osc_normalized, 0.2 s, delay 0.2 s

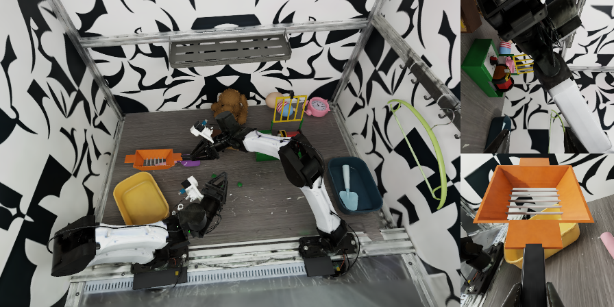R 327 166 179, -33 92 -21, 86 20 -47, 20. L 189 56 235, 86 -50 -1, 1 -1 100, 45. Camera -181 50 940, 56 -3 -83, -8 -100 -2

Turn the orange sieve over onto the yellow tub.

[-0.048, 0.131, -0.056, -0.004, -0.199, 0.097, 1.00, 0.000, 0.000, 0.000, 0.000, 0.000, 0.000, -0.06]
